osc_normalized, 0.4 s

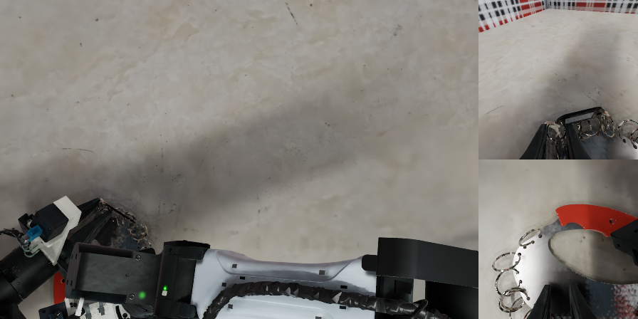R 188 165 19, 2 48 -88, 100 -2 1, 20. L 314 160 29, 43 -85 -32, -90 -44 -2, 20. Camera 142 7 773, 23 -7 -97, -32 -95 -1

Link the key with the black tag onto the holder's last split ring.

[0.004, 0.006, 0.006, 0.000, 0.000, 0.000, 0.55, 0.007, -0.007, 0.111, 0.001, 0.008, 0.000, 1.00]
